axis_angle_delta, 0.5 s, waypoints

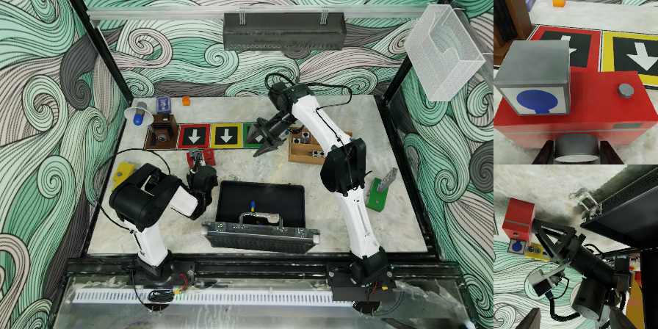R 369 25 162, -31 70 -64, -86 -49 -12, 51. L 371 213 30, 89 17 -43, 19 -98 -1, 34. Camera -136 26 888, 52 2 -85, 1 -100 -2

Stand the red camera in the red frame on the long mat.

right position: 0.0 0.0 0.0; rotation: -0.10 0.86 -0.49 0.1; gripper: 5.2
left position: -0.4 0.1 3.2; rotation: 0.45 0.86 -0.24 3.4; gripper: 1.8
